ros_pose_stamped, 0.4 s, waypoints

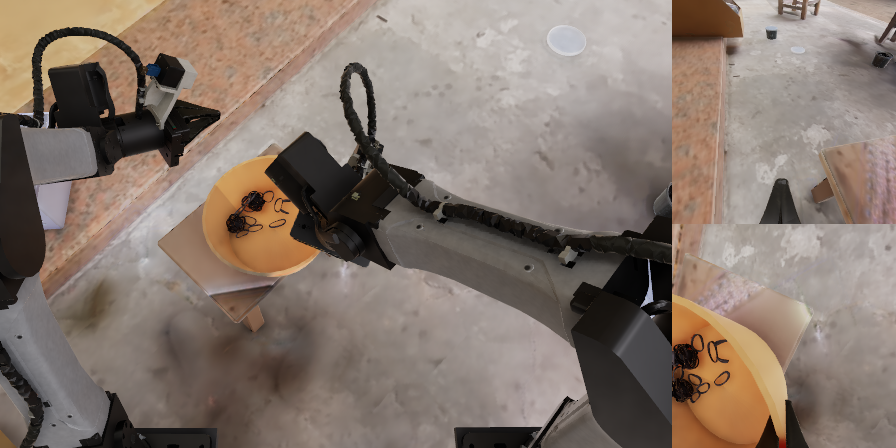R 286 10 223, 38 15 -91, -31 -91 -28, 3. L 473 185 221, 51 -78 -37, -83 -56 4, 0. Camera 0 -1 862, 42 0 -91, 0 -100 0
right_pose: {position: {x: 0.2858, y: 0.0096, z: 0.2232}, orientation: {x: -0.962, y: 0.179, z: -0.175, w: 0.110}}
right_gripper: {position: 0.0033}
left_pose: {position: {x: 0.4734, y: 0.1849, z: 0.2205}, orientation: {x: 0.736, y: -0.378, z: 0.489, w: 0.277}}
left_gripper: {position: 0.0000}

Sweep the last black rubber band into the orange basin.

right_pose: {position: {x: 0.3028, y: 0.0362, z: 0.2208}, orientation: {x: -0.958, y: 0.192, z: -0.184, w: 0.103}}
right_gripper: {position: 0.0000}
left_pose: {position: {x: 0.4733, y: 0.1849, z: 0.2205}, orientation: {x: 0.736, y: -0.378, z: 0.489, w: 0.276}}
